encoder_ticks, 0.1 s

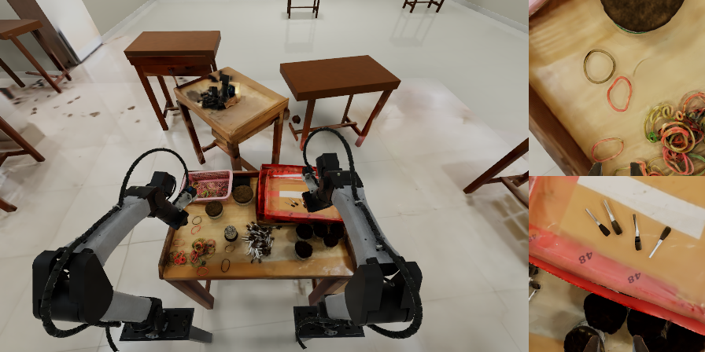R joints 3 83 77 -63 -6 -14, 320 -237 186, 34 12 -93, 31 -95 -1, 22. L joints -5 85 64 -56 6 27, 301 228 113, 21 -12 -97, -53 -85 -1, 19. Camera -81 -69 816, 65 -1 -76, -1 -100 0
2077,2992,2919,1327,1982,1887,22,1994,3020,2777,1415,2112,2354,19

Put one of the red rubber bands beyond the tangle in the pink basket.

2077,2992,2919,1327,1982,1887,22,1968,3077,2740,1483,2108,2412,19
